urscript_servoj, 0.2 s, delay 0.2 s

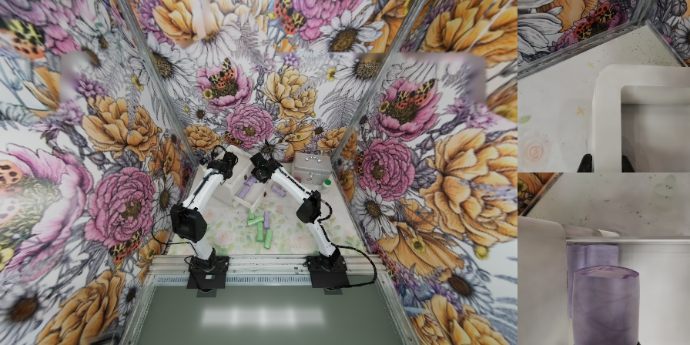R joints 41 135 140 -63 10 74, 446 53 194, 51 21 -84, -45 -76 -47, 24. L joints -17 98 97 -69 -44 -71, 388 308 261, 44 59 -68, 85 -51 11, 17. Camera -128 55 901, 65 -1 -76, -1 -100 1
servoj([0.7231, 2.3544, 2.4432, -1.1026, 0.1699, 1.2842]) # right
rq_move(191) # right
servoj([-0.2975, 1.7095, 1.6901, -1.2080, -0.7706, -1.2349]) # left
rq_move(209) # left

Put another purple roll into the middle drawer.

servoj([0.7249, 2.3606, 2.4364, -1.0974, 0.1710, 1.2832]) # right
rq_move(229) # right
rq_move(247) # left
